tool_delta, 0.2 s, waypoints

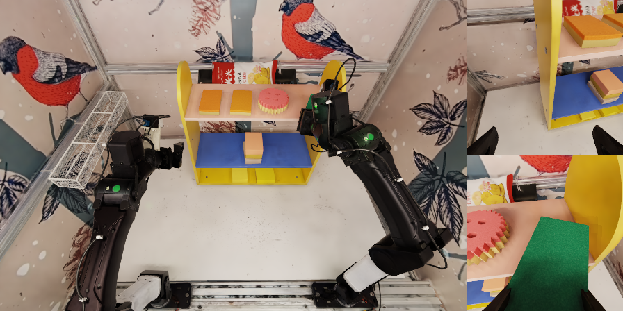R 241 449 523, 13 43 89, 99 3 -15, 63. L -206 501 465, 18 37 91, 98 1 -20, 93. Camera 898, -1 77 64, 100 1 0

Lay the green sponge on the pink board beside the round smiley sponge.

R518485566505504494460 L500500500500500500501
